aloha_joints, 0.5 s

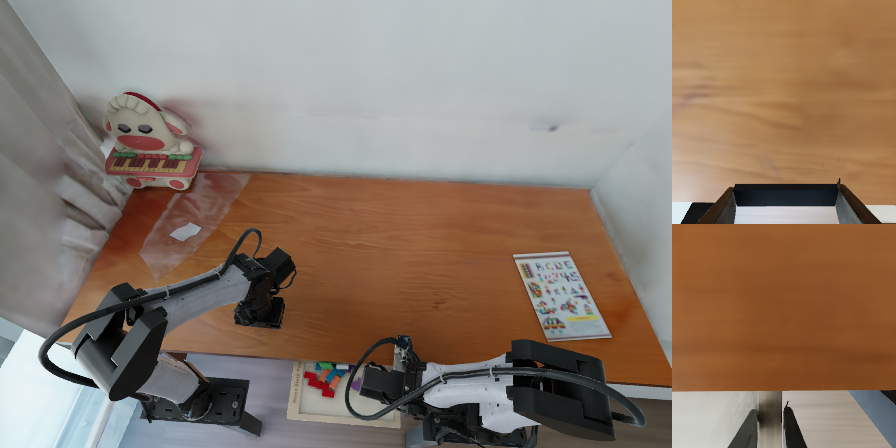R joints 79 83 23 -28 14 80, 71 -147 -27, 25 -1 -97, -1 -100 1, 14. L joints -34 86 48 -55 0 -32, 180 189 46, -4 3 -100, -3 -100 -3, 59. Camera -102 -1 906, 57 3 -82, 7 -100 1
[-0.594, 1.506, 0.830, -0.956, 0.001, -0.563, 0.64, 1.387, 1.450, 0.404, -0.494, 0.252, 1.395, 0.15]

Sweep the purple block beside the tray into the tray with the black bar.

[-0.573, 1.461, 0.831, -0.966, 0.006, -0.554, 0.49, 1.387, 1.450, 0.404, -0.493, 0.252, 1.395, 0.00]
